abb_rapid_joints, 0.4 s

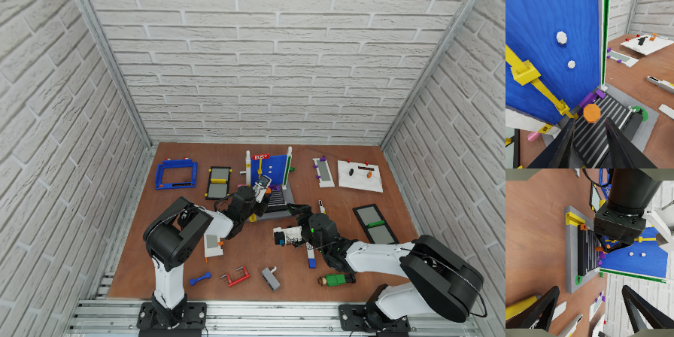R joints 43 83 23 32 9 -74, 294 -68 98, 75 48 -46, 49 8 87, 87. L joints -36 109 45 39 -3 6, 399 25 91, 77 -50 -41, -58 -81 -11, 40. Camera -121 68 897, 62 0 -78, 1 -100 1
T_ROB_R: MoveAbsJ [43.3,83.5,23.2,32.5,9.3,-74.3], vmax, fine, tool0;
T_ROB_R: g_MoveTo 87.2;
T_ROB_L: MoveAbsJ [-35.7,109.4,45.3,39.3,-2.6,5.8], vmax, fine, tool0;
T_ROB_L: g_MoveTo 40.1;

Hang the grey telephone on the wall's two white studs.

T_ROB_R: g_MoveTo 87.7;
T_ROB_L: MoveAbsJ [-35.6,105.3,42.1,38.2,-1.9,5.5], vmax, fine, tool0;
T_ROB_L: g_MoveTo 40.3;
